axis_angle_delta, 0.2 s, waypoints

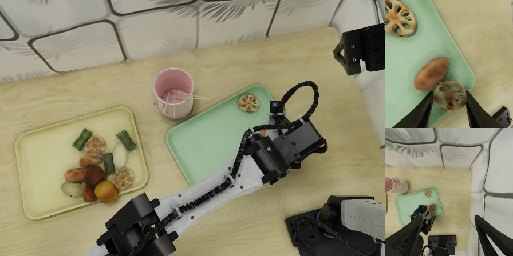R 282 -371 305, 48 -2 -88, -1 -100 2, 94. L 193 -255 36, 25 -40 -88, -33 -89 31, 55. Camera 57 -3 797, 30 -8 -95, -25 -97 0

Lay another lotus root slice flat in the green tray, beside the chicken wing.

right position: 0.0 0.0 0.0; gripper: 9.4
left position: 0.0 -0.6 0.1; rotation: -0.83 -0.46 0.31 1.9; gripper: 5.0
